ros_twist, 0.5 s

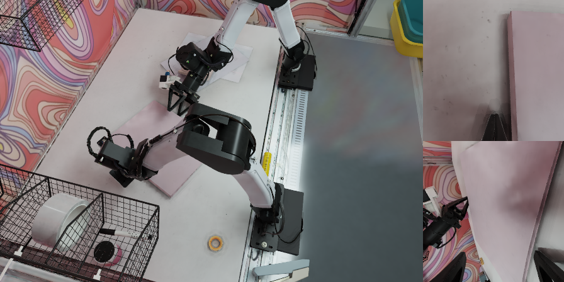R 367 32 43, 34 80 -49, -20 -45 -87, 77. L 461 269 16, 52 -24 -82, -41 -91 1, 0. Camera 101 560 810, 13 -49 -86, -97 -25 0

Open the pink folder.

right_twist: {linear: {x: -0.002, y: 0.004, z: 0.000}, angular: {x: -0.01, y: 0.01, z: 0.01}}
right_gripper: {position: 0.076}
left_twist: {linear: {x: 0.000, y: 0.001, z: 0.000}, angular: {x: 0.00, y: 0.00, z: -0.01}}
left_gripper: {position: 0.000}
